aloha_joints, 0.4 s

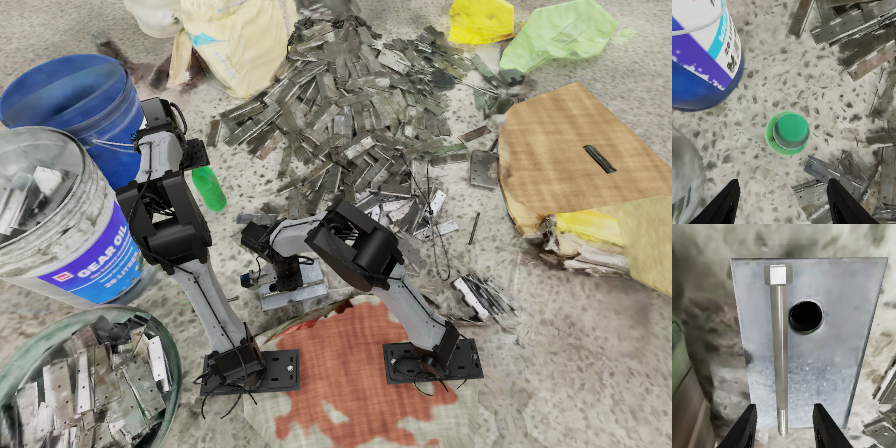R joints 54 131 81 -40 0 -47, 234 124 77, 1 0 -100, 98 20 1, 41. L joints 19 122 103 -38 1 2, 514 374 258, 51 15 -85, 29 -96 0, 66. Camera -119 21 959, 51 -3 -86, -6 -100 0
[0.335, 2.135, 1.794, -0.668, 0.024, 0.031, 0.70, 0.949, 2.280, 1.419, -0.704, 0.007, -0.825, 0.43]

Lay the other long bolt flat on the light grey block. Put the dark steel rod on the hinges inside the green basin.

[0.416, 1.973, 1.585, -0.745, 0.172, 0.344, 0.39, 0.844, 2.143, 1.277, -0.723, 0.008, -0.834, 0.44]
